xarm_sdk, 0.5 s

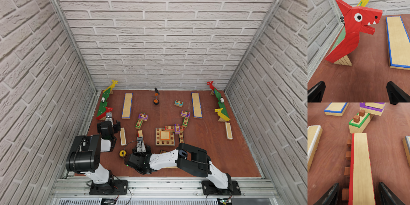R 230 142 23, 83 14 -54, 17 -99 0, 64. L 376 367 76, 86 28 -43, 21 -96 -20, 93. Camera -118 65 903, 63 0 -78, 0 -100 0
right.set_servo_cartesian([229.6, 142.3, 23.0, 180.0, -57.3, 9.7])
right.set_gripper_position(579)
left.set_servo_cartesian([376.4, 366.8, 76.0, -155.2, -61.7, -9.7])
left.set_gripper_position(846)

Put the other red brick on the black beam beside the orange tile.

right.set_servo_cartesian([228.8, 143.5, 18.9, 180.0, -56.8, 10.2])
right.set_gripper_position(1)
